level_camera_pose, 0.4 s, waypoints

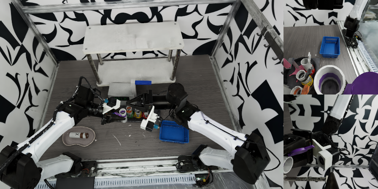R -61 587 323, -100 -2 -4, 3 -100 -5, 0. L -100 703 326, 93 37 -4, -4 -1 -100, 32. Camera 933, -2 85 53, 100 2 0
R485647331400498496503400495000 L475676331593537496496499400032

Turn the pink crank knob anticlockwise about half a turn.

R485655332400506496494400504000 L475676331592538495496499400018
